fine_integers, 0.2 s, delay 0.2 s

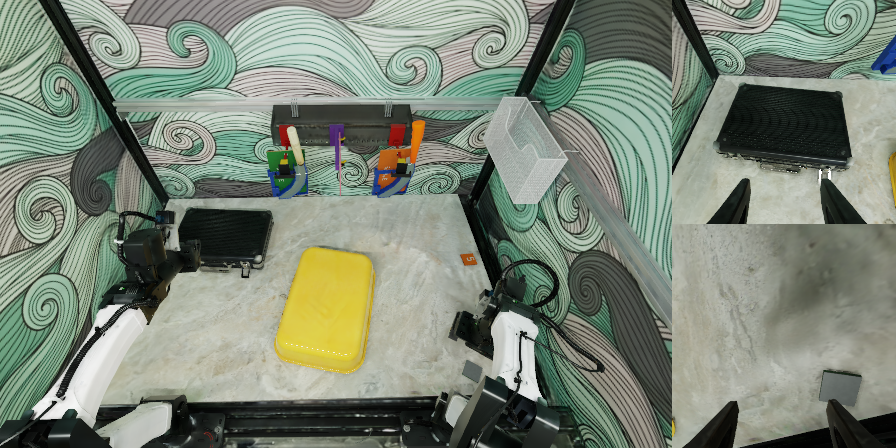R 182 -377 84, 21 10 -97, -44 -88 -18, 61. L 366 315 242, 87 5 -50, 5 -100 0, 48. Camera -126 -55 908, 64 0 -77, -1 -100 0
18151,-37731,8444,-29020,7003,-2678,6097,36600,31512,24188,-26936,-699,-15583,4775

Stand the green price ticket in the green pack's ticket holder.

13623,-41363,5797,-30632,7469,-15,6366,33830,32478,23063,-26393,43,-16867,4790
